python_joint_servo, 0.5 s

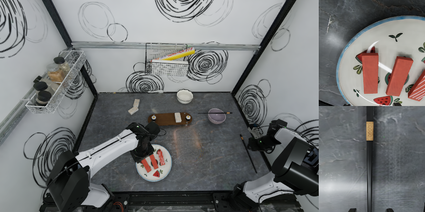R joints -39 95 58 -44 -6 -36, 255 -482 50, 19 -2 -98, -3 -100 1, 30. L joints -41 87 63 -67 -1 -74, 187 138 99, 0 1 -100, 53 -84 -1, 40. Camera -57 67 800, 64 -2 -77, -1 -100 1
right.servo_j([-0.679, 1.661, 1.005, -0.766, -0.112, -0.631])
right.gripper.move(0.030)
left.servo_j([-0.721, 1.517, 1.094, -1.162, -0.013, -1.290])
left.gripper.move(0.040)

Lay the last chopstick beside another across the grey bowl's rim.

right.servo_j([-0.669, 1.725, 0.952, -0.658, -0.108, -0.621])
